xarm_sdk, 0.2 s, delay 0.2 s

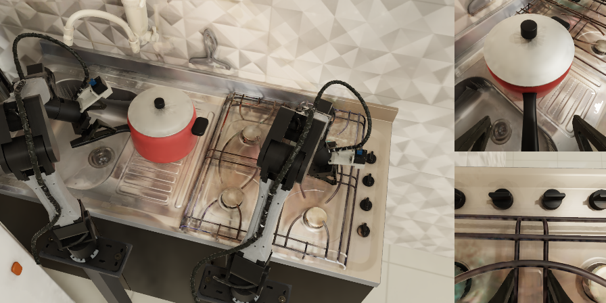R 371 -363 58, -1 -51 -86, -100 0 1, 33. L 317 254 181, 47 -59 -66, -77 -63 1, 89. Camera -329 -245 1112, 55 14 -82, 25 -97 0
right.set_servo_cartesian([370.5, -363.5, 57.7, 179.2, -30.8, -89.4])
right.set_gripper_position(304)
left.set_servo_cartesian([317.2, 254.1, 180.7, 179.1, -48.7, -50.0])
left.set_gripper_position(811)

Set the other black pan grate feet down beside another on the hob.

right.set_servo_cartesian([369.2, -369.8, 62.8, 178.7, -33.1, -89.5])
right.set_gripper_position(0)
left.set_servo_cartesian([316.5, 253.7, 180.6, 178.8, -48.7, -49.7])
left.set_gripper_position(818)
